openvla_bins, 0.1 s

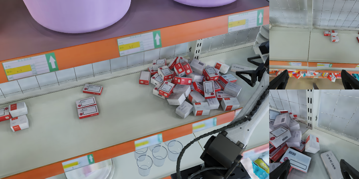R 410 -85 989, -70 -25 67, 66 -59 46, 89. L -447 179 514, -28 -23 93, 94 -28 21, 93. Camera 737, 0 -68 -73

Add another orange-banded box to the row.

127 124 135 126 131 120 246 128 128 128 128 128 128 255
